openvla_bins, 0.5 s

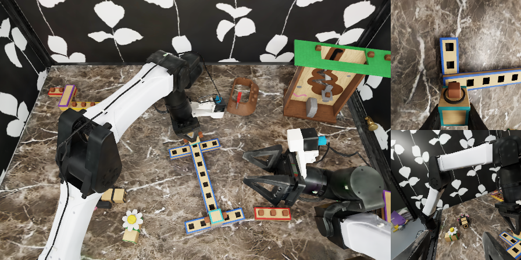R 109 76 504, -98 -21 -3, 10 -59 80, 65. L -12 12 728, 25 63 74, 21 71 -68, 31. Camera 712, -1 -53 -85

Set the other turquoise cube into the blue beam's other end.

128 128 128 128 128 128 181 129 136 136 126 128 126 0
